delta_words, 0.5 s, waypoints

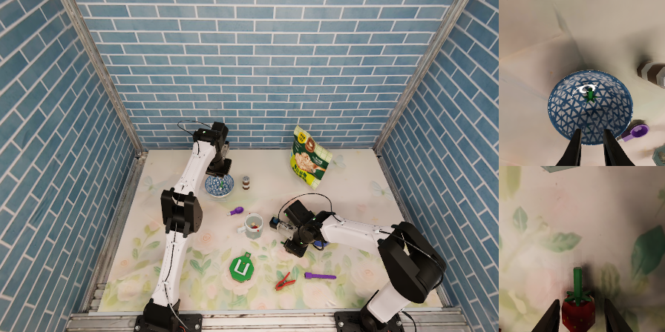R 160 893 361, -21 97 13, 52 0 85, 41. L -111 805 608, 4 99 15, 97 0 -24, 23. Camera 916, 1 77 63, 100 -1 0

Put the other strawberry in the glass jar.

R left 4 down 1 near 1 tipnear 1 tipright 1 close 9 L down 4 tipaway 0 open 1
